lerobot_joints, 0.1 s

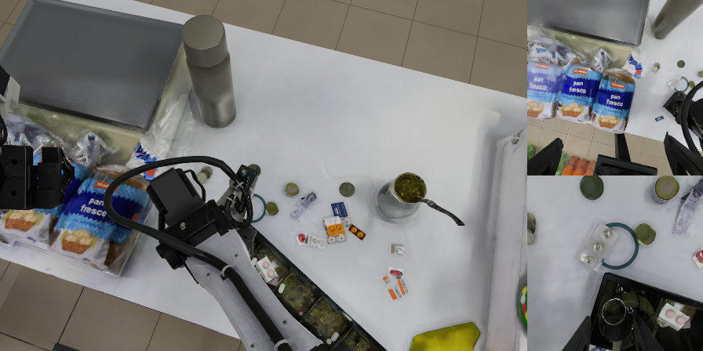R joints 52 120 91 -51 17 58, 309 104 61, 33 -5 -94, -14 -99 0, 37. L joints 28 79 98 -85 7 12, 254 322 309, 42 9 -90, 25 -97 2, 92. Camera 153 -4 782, 35 11 -93, 30 -96 0
{"right_j1.pos": 51.7, "right_j2.pos": 120.1, "right_j3.pos": 91.0, "right_j4.pos": -51.2, "right_j5.pos": 17.5, "right_j6.pos": 58.3, "right_grip.pos": 40, "left_j1.pos": 27.7, "left_j2.pos": 78.5, "left_j3.pos": 98.0, "left_j4.pos": -85.4, "left_j5.pos": 7.0, "left_j6.pos": 11.9, "left_grip.pos": 100}

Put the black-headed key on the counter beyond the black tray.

{"right_j1.pos": 51.7, "right_j2.pos": 120.3, "right_j3.pos": 90.7, "right_j4.pos": -51.7, "right_j5.pos": 17.4, "right_j6.pos": 58.3, "right_grip.pos": 39, "left_j1.pos": 27.7, "left_j2.pos": 78.5, "left_j3.pos": 98.0, "left_j4.pos": -85.4, "left_j5.pos": 7.0, "left_j6.pos": 11.9, "left_grip.pos": 100}
